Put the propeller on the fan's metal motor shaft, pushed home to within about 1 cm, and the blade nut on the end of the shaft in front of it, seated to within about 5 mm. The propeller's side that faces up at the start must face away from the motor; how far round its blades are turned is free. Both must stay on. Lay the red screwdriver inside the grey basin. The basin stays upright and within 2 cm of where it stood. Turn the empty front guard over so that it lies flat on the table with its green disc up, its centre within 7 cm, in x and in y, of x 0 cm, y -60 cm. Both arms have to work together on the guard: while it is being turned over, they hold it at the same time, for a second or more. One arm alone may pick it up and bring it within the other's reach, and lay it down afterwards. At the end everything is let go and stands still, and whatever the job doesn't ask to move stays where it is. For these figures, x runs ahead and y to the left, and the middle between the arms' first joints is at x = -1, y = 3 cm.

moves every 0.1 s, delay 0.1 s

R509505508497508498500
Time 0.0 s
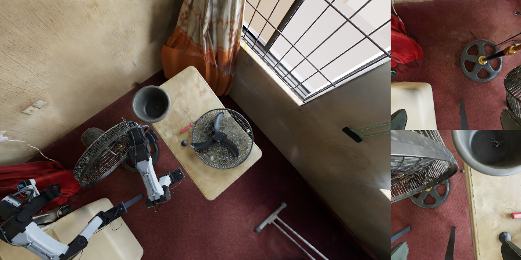C579 R428724282475590536585502552092 L310722214475588540586501552093

R519511515495515496500
R537521530490530493490
R552526540488542491490
R562529546487549489488
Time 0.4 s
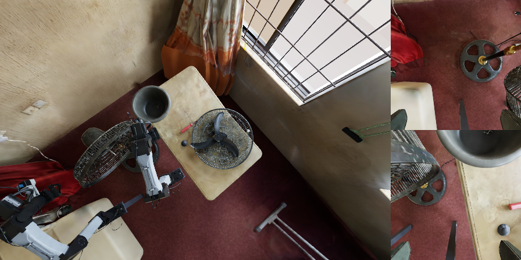C579 R434730288485594531592502538086 L310722214475588540586501552093

R566529546489552488492
R567530544491552487489
R568532542492552486492
R568535538493552485489
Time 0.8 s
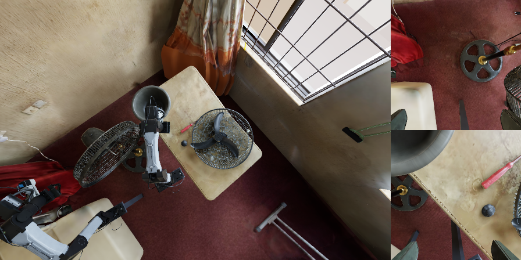C579 R454744302510598514599492490071 L310722214475588540586501552093

R568538536494552485492
R566542530495550484488
R564546527496548484491
R557551518495540486486
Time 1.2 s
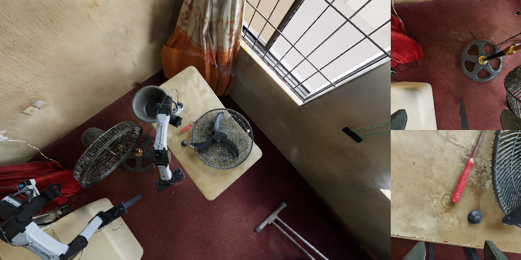C579 R471758312524597495584477451058 L310722214475588540586501552093

R550555513495534488490
R535543506496521491491
R522531503498511494495
R513512503501505496500
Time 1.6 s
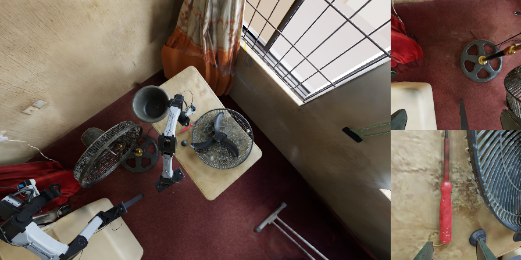C579 R486779315528592474559462429042 L310722214475588540586501552093

R509504500501503497500
R508503499500503497500
R507503498500503497500
R507502499500503497500
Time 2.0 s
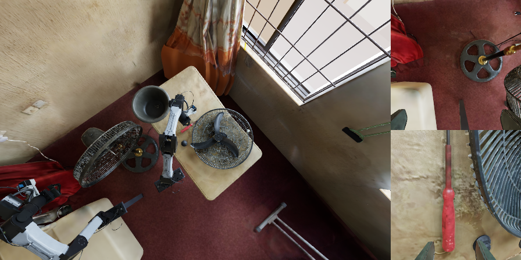C579 R487780316529593475558463428041 L310722214475588540586501552093

R507501498500503497500
R507501499500502497500
R505501499
R502501499
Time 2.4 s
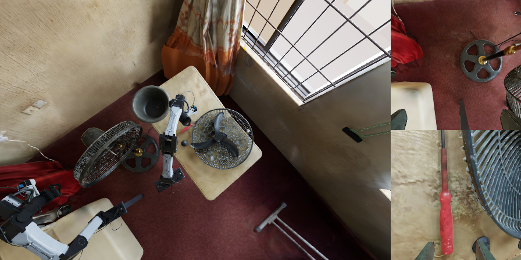C579 R489780316530592475556462427041 L310722214475588540586501552093

hold
hold
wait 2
R500506500
R501512499499500501500
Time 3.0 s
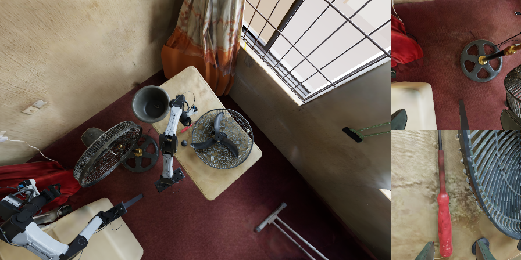C579 R489781316531592475555461426041 L310722214475588540586501552093

R503521495497501501500
R504529494496501502500
R505534492495501502500
R504535492495500502500
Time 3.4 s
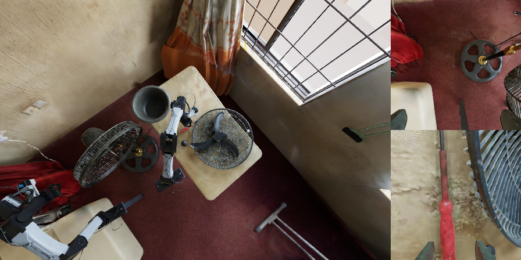C579 R490787315531591473554460426041 L310722214475588540586501552093

R502527493496500502500
R501519495497499502500
R501510497
R500505498
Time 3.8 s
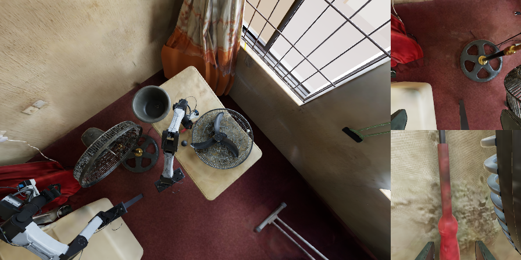C579 R491795313530591470554459427041 L310722214475588540586501552093

R500504498
R500504498
R500504498
R500504498
R500504498
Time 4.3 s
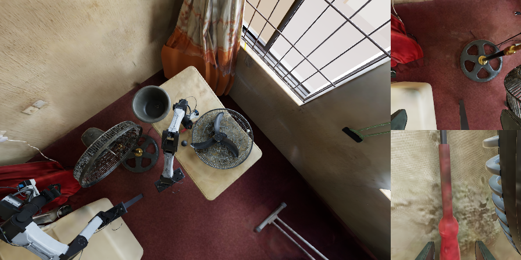C579 R491796313530591470554459427041 L310722214475588540586501552093

R499504498
R499504498
R499504498
R499504498
R500504498
R499504498
R499504498499501501466
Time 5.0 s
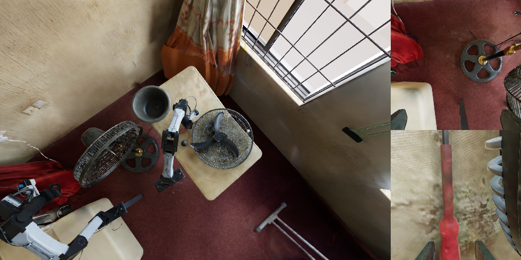C579 R491796313530591471555459428041 L310722214475588540586501552093

R500504498499501501466
R499502499499501501485
R499502500500500501490
R498493501500499501490
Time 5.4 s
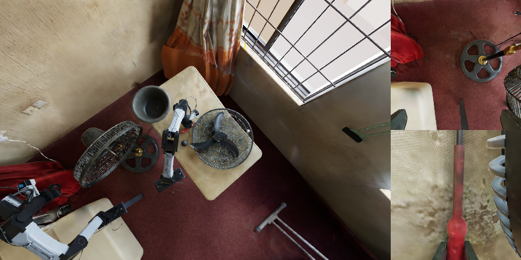C579 R492796313530591470555458428018 L310722214475588540586501552093

R497483502500498502490
R485463508503491501490
R474443518509485499490
R463423526517481498490
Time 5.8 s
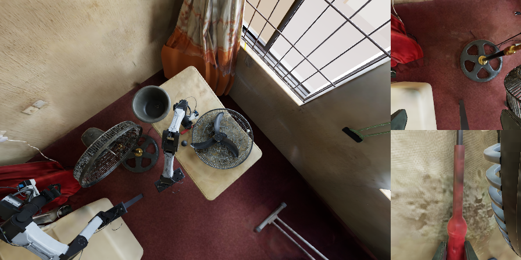C579 R491795311528590466558456431018 L310722214475588540586501552093

R453405533524477498490
R451396535530476499490
R452398531531476500490
R451405531531474502490
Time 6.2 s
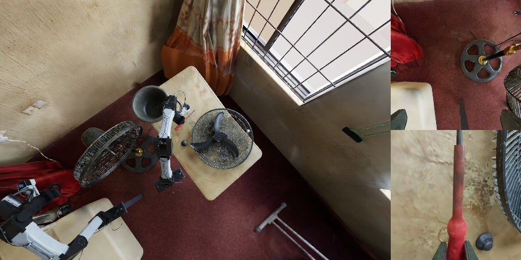C579 R478775318534594489571467438018 L310722214475588540586501552093

R448409533532472503490
R441417538532469505490
R436422540531466506490
R429436542528464507490
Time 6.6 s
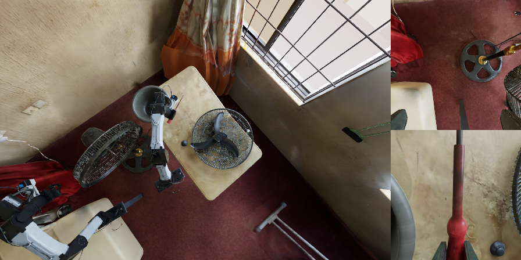C579 R466757329530593521585484449018 L310722214475588540586501552093

R425446542526463507490
R423466538520461506490
R422483535516459504490
R431514525508459501490
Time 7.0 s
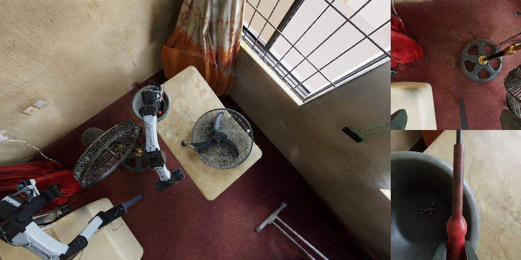C579 R443747347509584554599501483018 L310722214475588540586501552093

R440542516501460498490
R455563500495465497490
R464568492494469497490
R473556487495477498490
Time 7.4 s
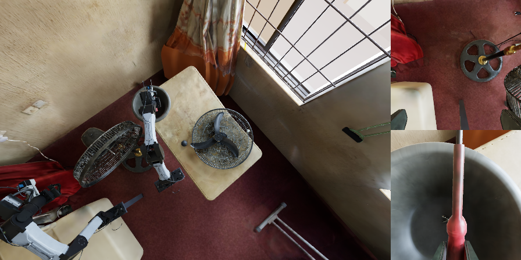C579 R430764353491583554599500517018 L310722214475588540586501552093

R478542487495483499490
R482523491497489500490
R484511495499492501490
R484498498501494501490
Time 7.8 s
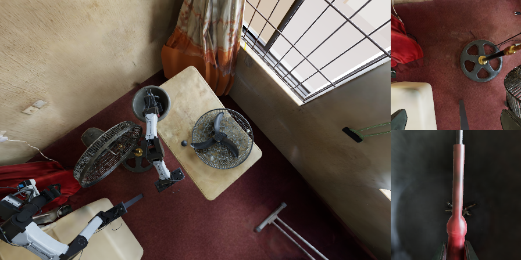C579 R428782349487588545596499529018 L310722214475588540586501552093

R485493499502495501490
R485492498502496502490
R485492498502496502490
R485492498501496502490
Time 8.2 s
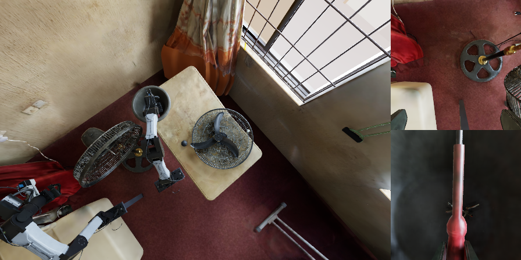C579 R428783349486588545595499531018 L310722214475588540586501552093

R485491498501496501490
R487491499501496501490
R490491500502497502490
R495491502
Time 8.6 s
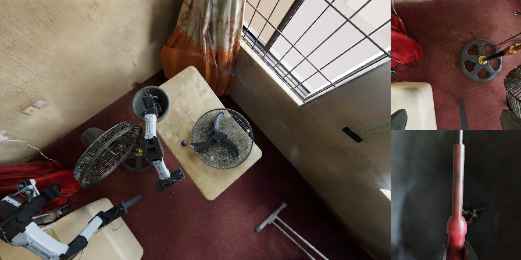C579 R425783349485588544594499534018 L310722214475588540586501552093

R499491502
R500491503
R501491503
R501492503
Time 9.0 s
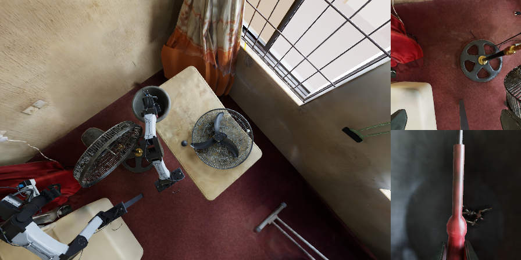C579 R424783348483588544594501535018 L310722214475588540586501552093

R501492503
R501492503
R501493502
R501493502
R501493502
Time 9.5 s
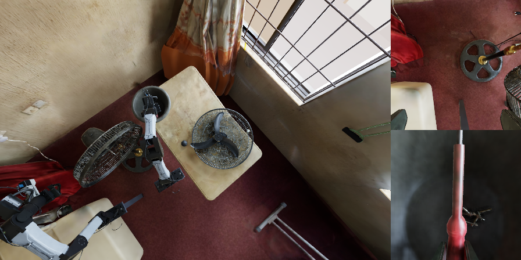C579 R424783349483588544594501535018 L310722214475588540586501552093

R501495501
R501497501
hold
hold
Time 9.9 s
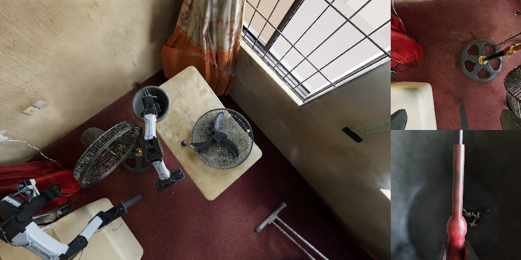C579 R424781349483587546594500535018 L310722214475588540586501552093

hold
R501500500500501499527
R501500500500501499527
R501500500500500499518
hold
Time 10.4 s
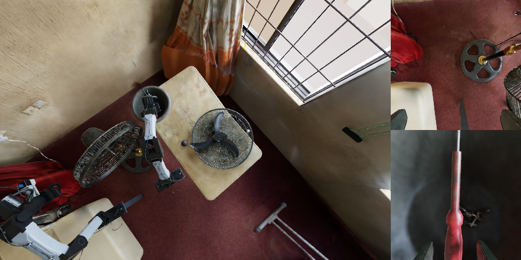C579 R424781349483587546594500535043 L310722214475588540586501552093

R500487503
R500473505499501499500
R509451504499500497507
R519439500498500495507
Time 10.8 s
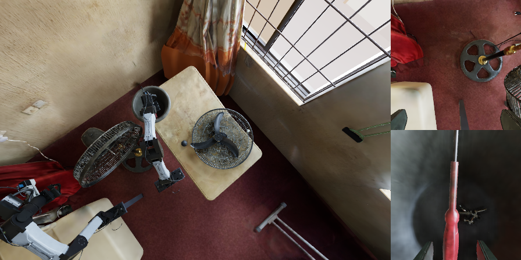C579 R424774349483588544594501535045 L310722214475588540586501552093

R537442492497498492507
R554448489497498489500
R571466483494498486506
R577474480494497485500
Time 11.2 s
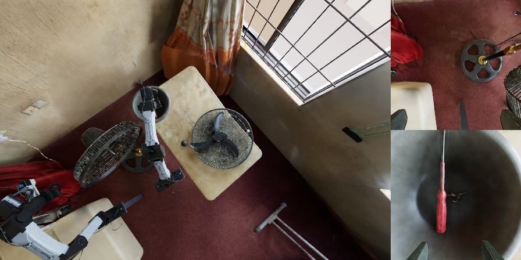C579 R434754344488591539593497536054 L310722214475588540586501552093

R579486476492495486505
R580491474491494487500
R580495472491493488500
R580497470491492488500
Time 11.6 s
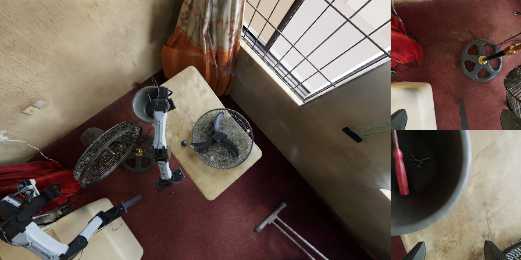C579 R460747336499596530592489538059 L310722214475588540586501552093

R579502468490492489506
R578503467489492489506
R577506465489491490505
R577509465489491490500
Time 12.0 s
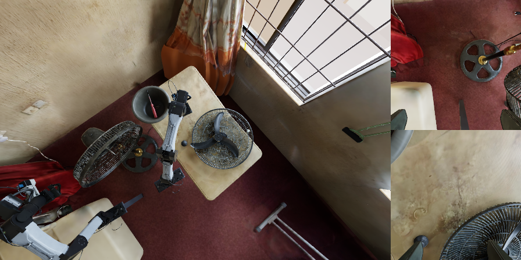C579 R486746325507598521589484543064 L310722214475588540586501552093

R576515462487490492500
R575519460486490493500
R575524460486490494506
R574532460484490495506
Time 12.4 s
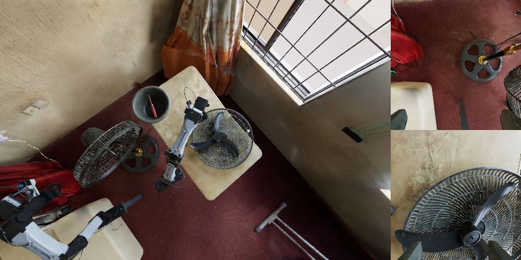C579 R511745313516598515585479548067 L310722214475588540586501552093

R572541460483489498507
R570548460483489499500
R560559464483490503506
R549568466483491507500
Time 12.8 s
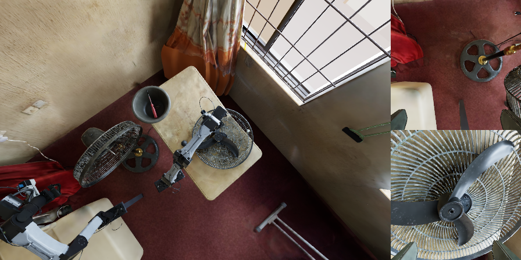C579 R535751300521598506581480555075 L310722214475588540586501552093

R526568477484492510500
R510563485487494511500
R499547491490496510500
R497535494492498508500
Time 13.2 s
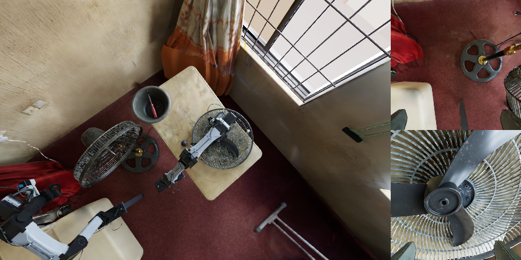C579 R545764294517599498578488562078 L310722214475588540586501552093

R497531494493499507500
R497529494494500506500
R497528494494500507500
R497528493493500507500
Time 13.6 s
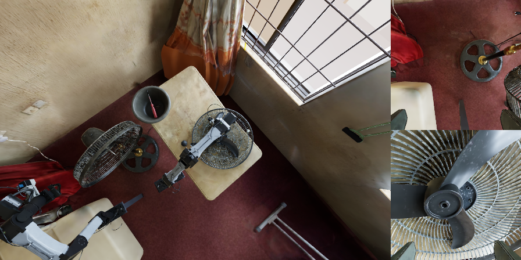C579 R545766294516599497577489563078 L310722214475588540586501552093

R498523494494500505500
R499515496497500503500
R500505496
R500501498
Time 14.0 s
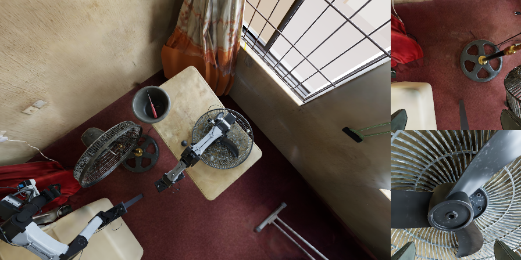C579 R544772293511599492577496563078 L310722214475588540586501552093

hold
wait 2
R500504500499500501500
R500509500499500502500
R501518499498500504500
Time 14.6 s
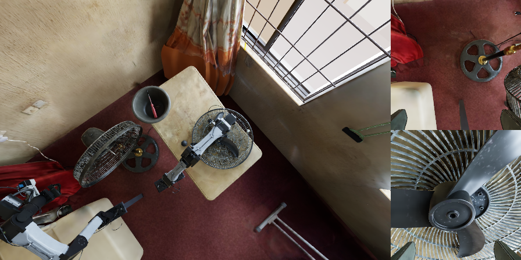C579 R544772292511599492578497563078 L310722214475588540586501552093

R501527499497500506500
R501532498496500508500
R501531499497500508500
R501521502499500506500
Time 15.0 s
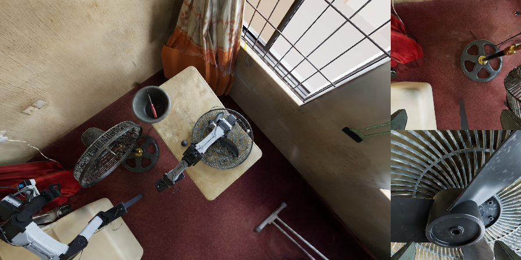C579 R544781291504599486578505563078 L310722214475588540586501552093

R502510505502500503500
R502502506503500501500
R502502505
R502502505
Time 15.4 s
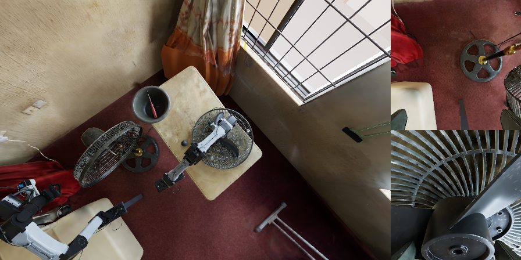C579 R544785290501599485577509563078 L310722214475588540586501552093

R502502505
R502502505
R502502505
R501502504
R501501502
hold
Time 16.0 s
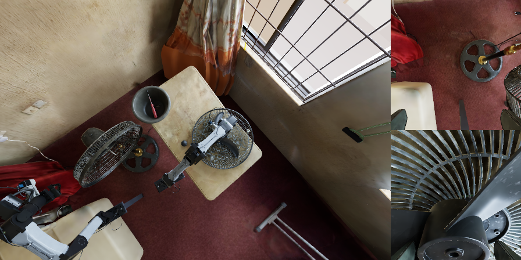C579 R544785291500599486577508563078 L310722214475588540586501552093

hold
hold
hold
R500500500500500500468
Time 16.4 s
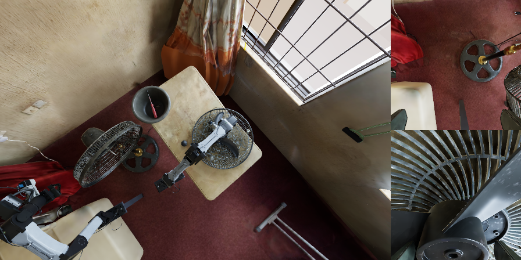C579 R544785291500599487577508563078 L310722214475588540586501552093

R500501500500500500468
R500500500500500500484
R500501499500500500487
R500496498500500499487
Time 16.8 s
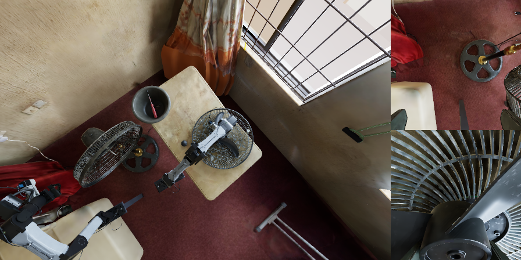C579 R544785291500599487577509563060 L310722214475588540586501552093

R499491497500500499487
R497477494502500497490
R496463491504500495490
R490446488506500494490
R487431488508500492490
R468428495513500492490
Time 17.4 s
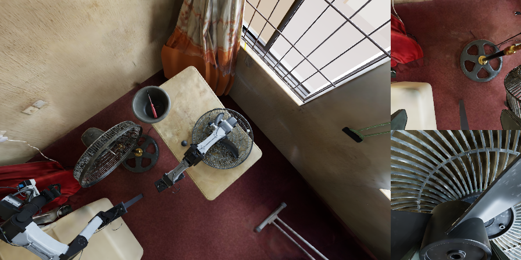C579 R543781289501599488578507563060 L310722214475588540586501552093

R448434499515499495490
R429445502517499498490
R418453508519499499490
R411459509521499500490
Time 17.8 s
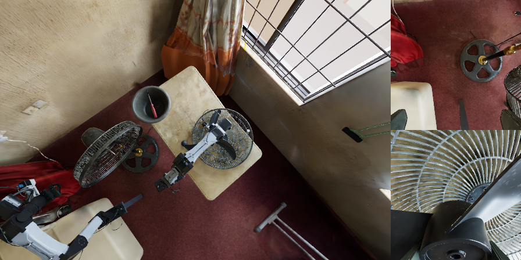C579 R530764286507600500577495563060 L310722214475588540586501552093

R411461505522499501490
R412464501523500502490
R412467498524499502490
R412471495525499503490
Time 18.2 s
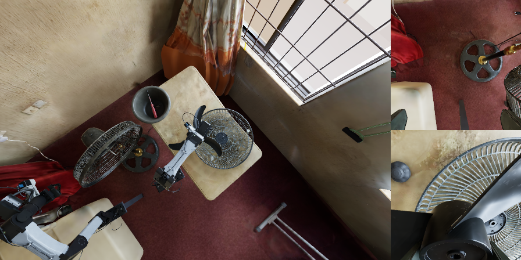C579 R504754288508597522574479564060 L310722214475588540586501552093

R411474491525498504490
R412477487525497507490
R414481483526496508490
R416486478526494511490
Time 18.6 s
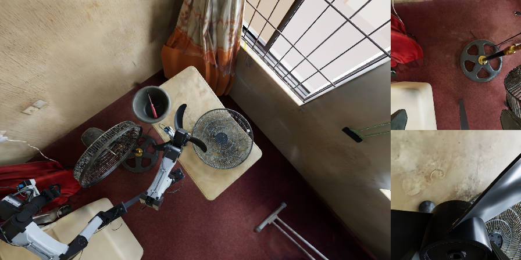C579 R480747287507589544570464562060 L310722214475588540586501552093

R417490474526492513490
R421495469525490517490
R426498466524489519490
R433501464520489523490
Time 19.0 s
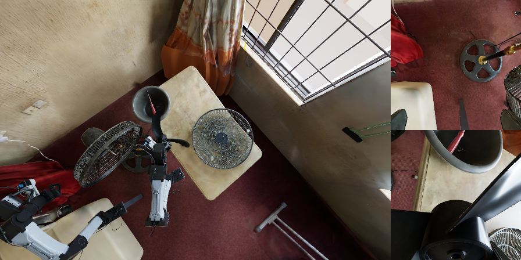C579 R451743280490571570563451560060 L310722214475588540586501552093

R439502464518489526490
R446504465512491532490
R451507465506492536490
R455513468500495541490
